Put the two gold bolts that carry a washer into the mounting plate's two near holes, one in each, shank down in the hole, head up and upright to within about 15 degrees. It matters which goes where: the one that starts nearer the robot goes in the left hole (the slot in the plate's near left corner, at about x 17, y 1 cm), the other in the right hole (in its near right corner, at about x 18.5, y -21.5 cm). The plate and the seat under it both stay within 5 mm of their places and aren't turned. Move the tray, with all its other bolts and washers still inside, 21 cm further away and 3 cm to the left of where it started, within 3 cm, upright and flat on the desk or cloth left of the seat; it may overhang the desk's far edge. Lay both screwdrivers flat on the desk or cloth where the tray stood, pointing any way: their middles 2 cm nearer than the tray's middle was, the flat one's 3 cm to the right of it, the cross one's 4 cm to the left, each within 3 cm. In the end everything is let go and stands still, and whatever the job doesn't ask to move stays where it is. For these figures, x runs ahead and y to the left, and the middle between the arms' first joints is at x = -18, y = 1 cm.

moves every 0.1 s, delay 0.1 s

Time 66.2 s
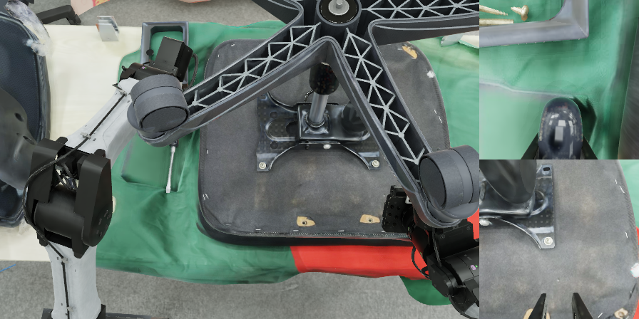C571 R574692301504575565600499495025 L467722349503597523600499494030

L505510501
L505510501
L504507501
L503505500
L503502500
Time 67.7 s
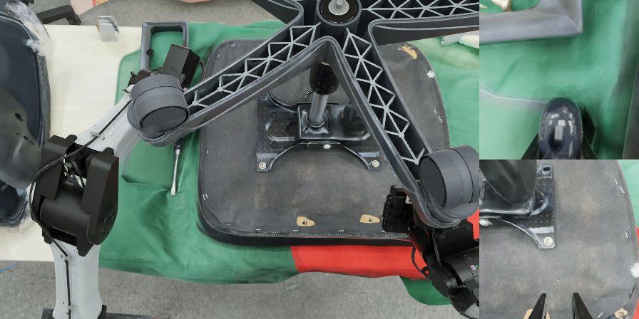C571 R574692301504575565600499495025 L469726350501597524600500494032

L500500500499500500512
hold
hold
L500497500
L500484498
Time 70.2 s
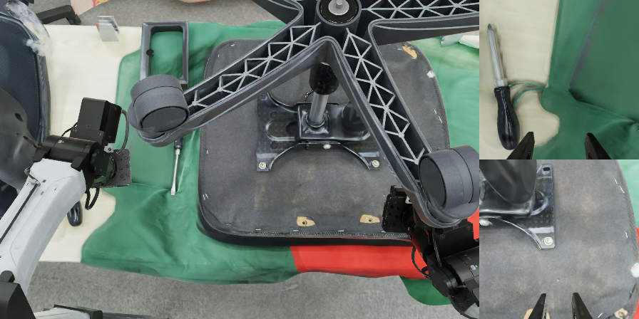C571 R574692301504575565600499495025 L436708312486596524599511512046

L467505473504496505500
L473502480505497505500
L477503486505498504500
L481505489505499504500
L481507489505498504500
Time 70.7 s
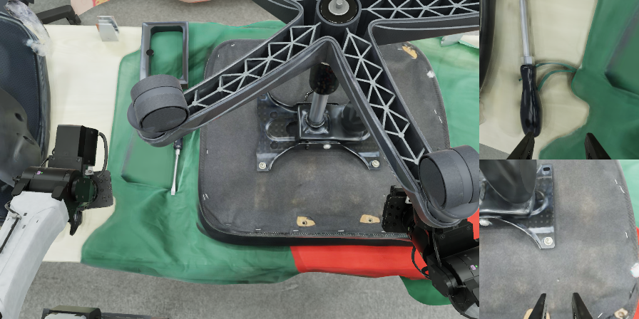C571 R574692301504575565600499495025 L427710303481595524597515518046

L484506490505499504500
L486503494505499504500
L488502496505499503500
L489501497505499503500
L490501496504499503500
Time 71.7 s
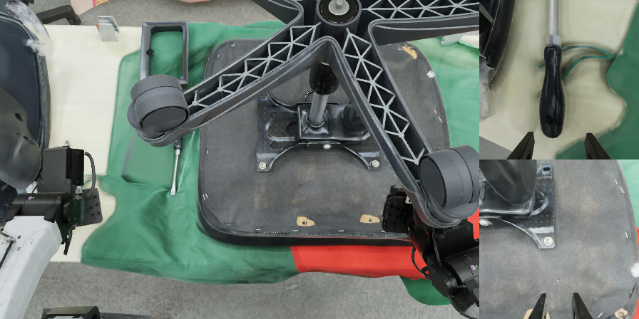C571 R574692301504575565600499495025 L420716296475594524595520523046

L496498501504501501500
L496498500503501501500
L497498500503501501500
L498498500
hold
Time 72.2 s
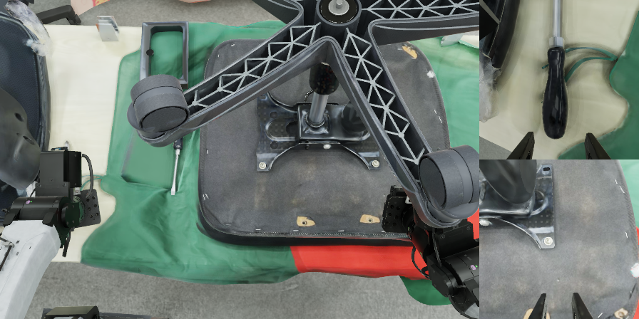C571 R574692301504575565600499495025 L419715296474593526595520523046

hold
hold
hold
hold
L498505501500499501500
L496509502
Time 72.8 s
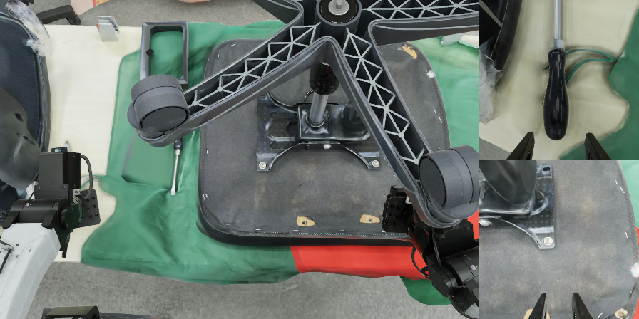C571 R574692301504575565600499495025 L419715296474592528595520523046

L494515503499499502500
L493518503498500503500
L494518504499500503500
L496511504
L497508505
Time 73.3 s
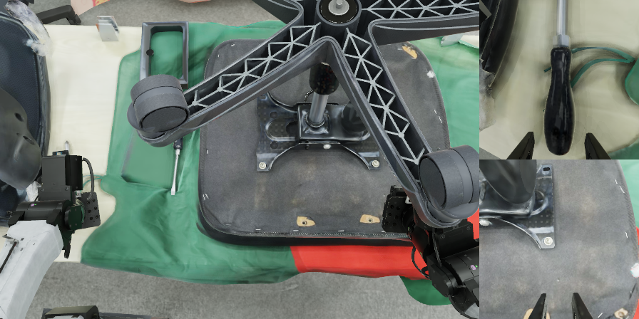C571 R574692301504575565600499495025 L417720296471592526594523523046

L497507506
L496511504499500501500
L496512502
L497512502498500502500
L498509502
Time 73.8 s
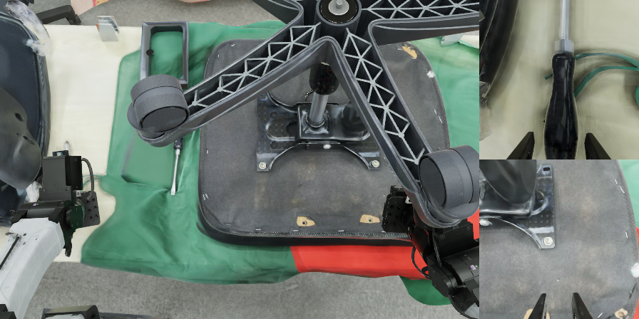C571 R574692301504575565600499495025 L415723298470591527594524524046

L499507502
L500505501
L500504500
L500504499
L501504499
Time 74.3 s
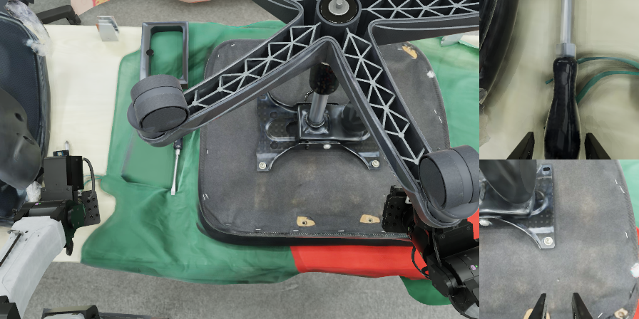C571 R574692301504575565600499495025 L415724298468591527594525524046

L501504499
L500503499
hold
hold
hold
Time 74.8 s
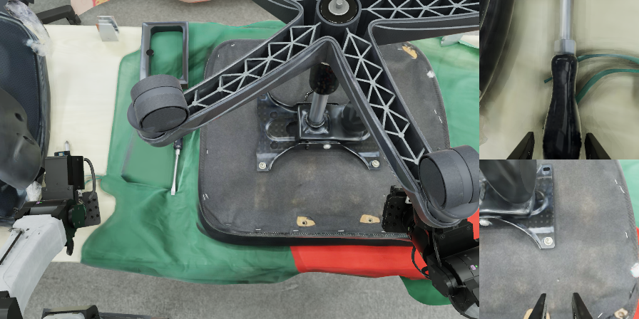C571 R574692301504575565600499495025 L415725298469591526594526524046

L501500501500500500494
L501500501500500500494
L501499501500500500488
L500499501501500500488
L500499501501500500488
L500499501501500500488
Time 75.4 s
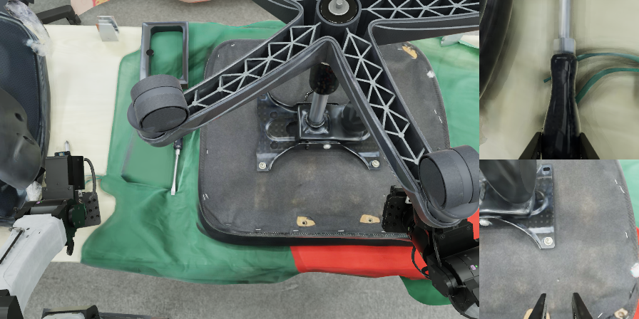C571 R574692301504575565600499495025 L415726298468591525594526523033

L500499501501500500494
L500499501501500500494
L503486502501500500494
L506474504501500500504
L517463511501503500500
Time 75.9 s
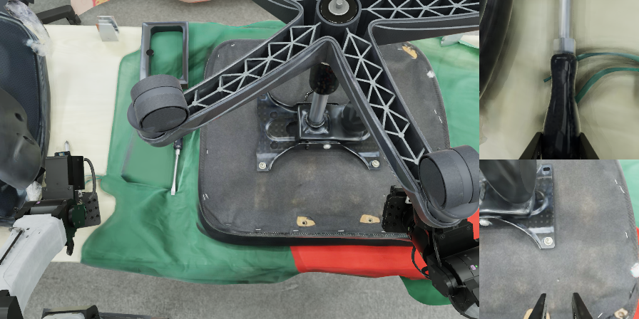C571 R574692301504575565600499495025 L415726298468591525594526523032

L529457518501505500500
L537469519500507500500
L538483515498508500500
L536496512496507500500
L524500507496504501500
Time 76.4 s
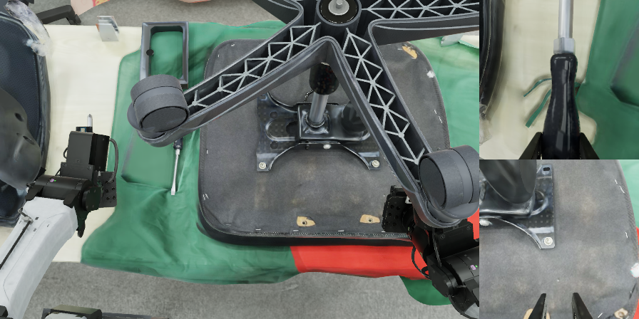C571 R574692301504575565600499495025 L428713307473591532596525511032

L525497512499504501500
L528494517501506500500
L536494522501508500500
L527495517501505500500
L524502515501504500500
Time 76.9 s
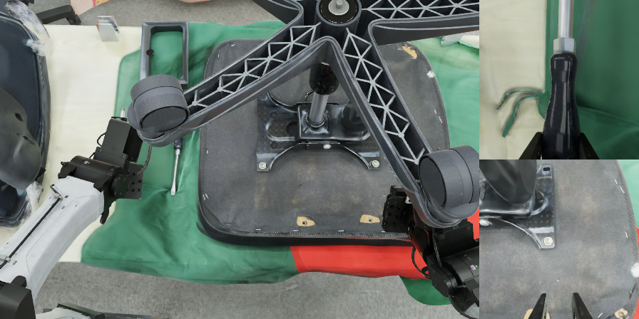C571 R574692301504575565600499495025 L440714312476592532597526499032

L520508513501503500500
L522511515501503500500
L518512514
L512510513504500499500
L508508511504499499500
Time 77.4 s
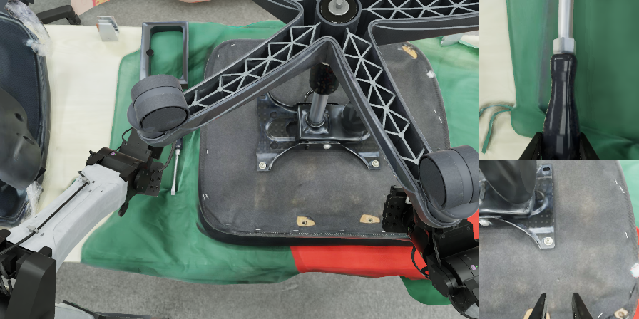C571 R574692301504575565600499495025 L447719315477592531596527492032

L506509509503498499500
L504510505
L503511503
L503511502
L503511501
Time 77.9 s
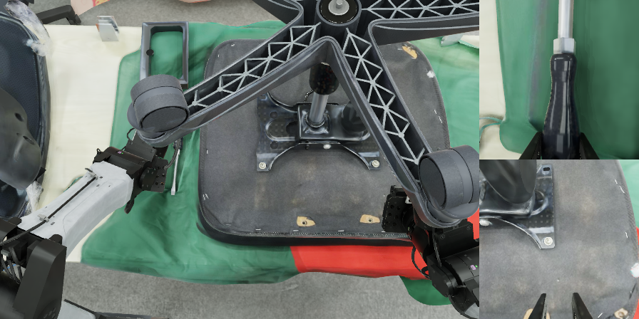C571 R574692301504575565600499495025 L449721318478592534596526493032

L503511500
L502508500
L501505500
L500503499
L500503499
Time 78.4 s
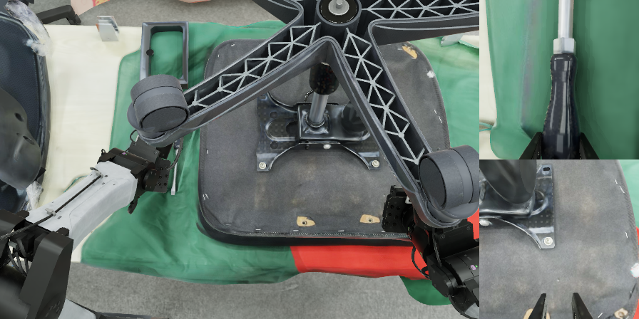C571 R574692301504575565600499495025 L450724319478592534597525493032

L499503498
L499503498
L499502498
hold
hold
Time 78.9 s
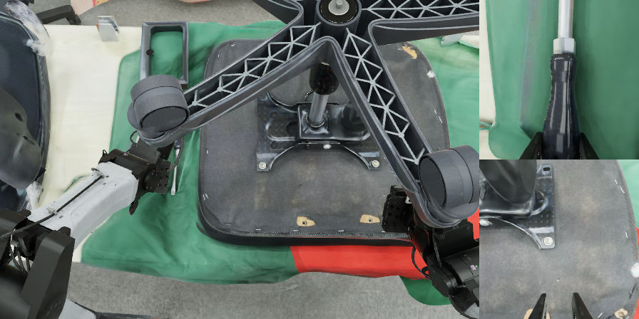C571 R574692301504575565600499495025 L449725318477591534596526495032

hold
hold
L500500500500501500516
L500500500500501500516
L500500500500501500511
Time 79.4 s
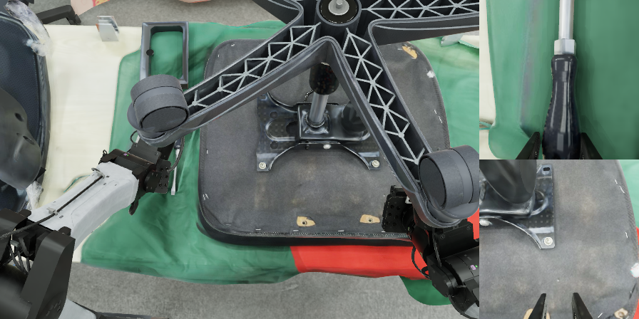C571 R574692301504575565600499495025 L449725319477591534596526495041

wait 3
L503490495
L505480491
L506461485
L505444484
L498430486502498499500
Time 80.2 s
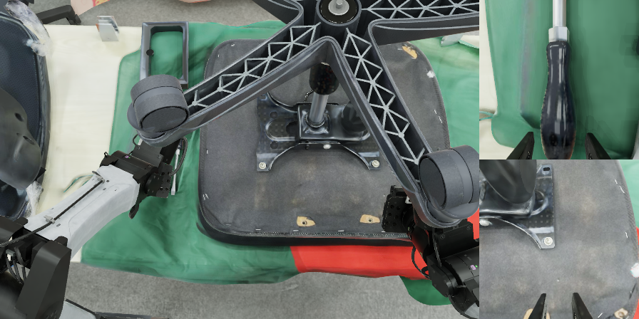C571 R574692301504575565600499495025 L451723316477592532596527492047

L490427484
L487450484498497501500
L489474486497498502500
L492493488496498502500
L494497492497498501500
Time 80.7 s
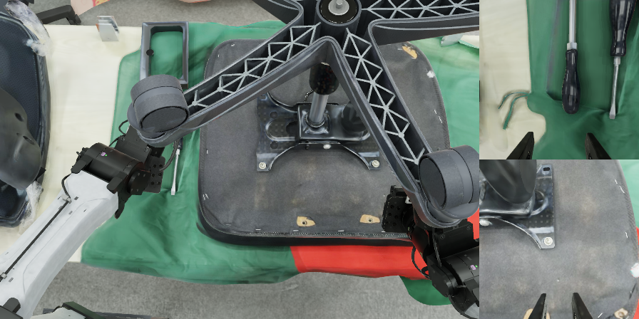C571 R574692301504575565600499495025 L451701313479591536596526493047

L496496496
L497495498
L498495499
L499494501
L500494502
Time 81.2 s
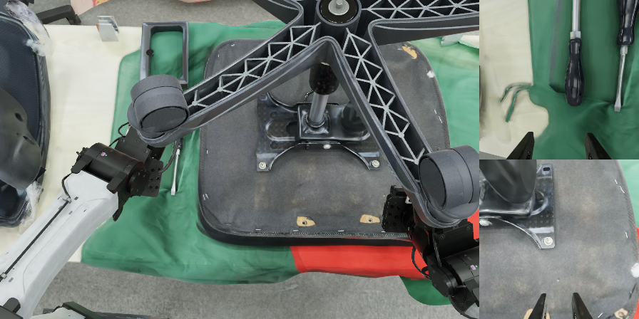C571 R574692301504575565600499495025 L450701310477592533596527492047

L500494503
L500496503
L499498502
hold
hold
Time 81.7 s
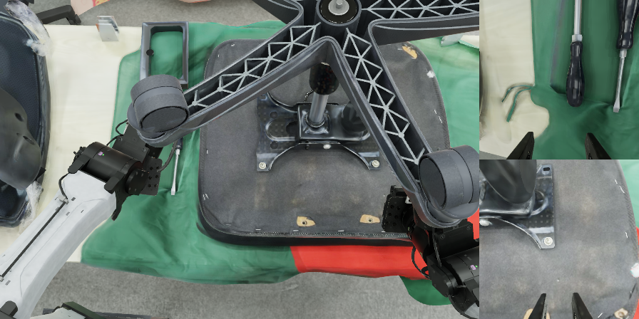C571 R574692301504575565600499495025 L450700311477591534596526494047

hold
hold
hold
hold
hold
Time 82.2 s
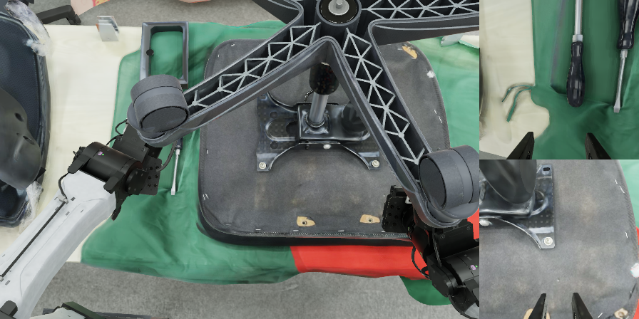C571 R574692301504575565600499495025 L449700311477591534596526494047

hold
hold
hold
hold
hold
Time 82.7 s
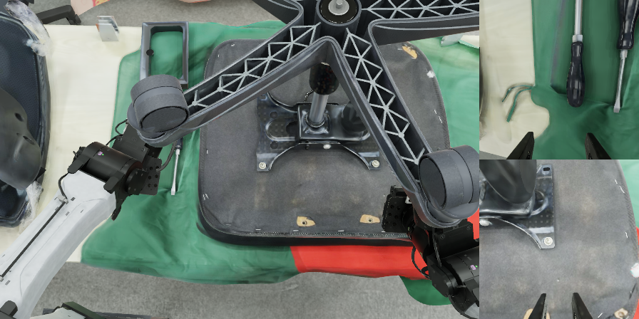C571 R574692301504575565600499495025 L449700311477591534596526494047

hold
hold
hold
hold
hold
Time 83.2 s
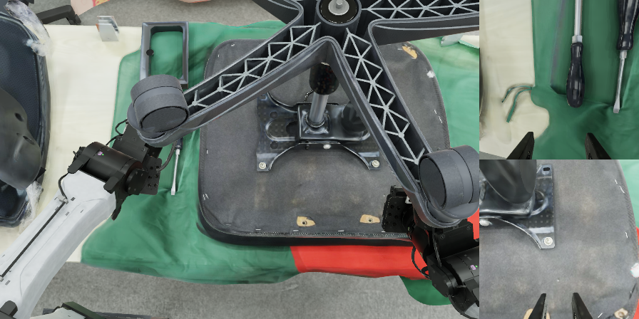C571 R574692301504575565600499495025 L450700311478591534596526494047

done
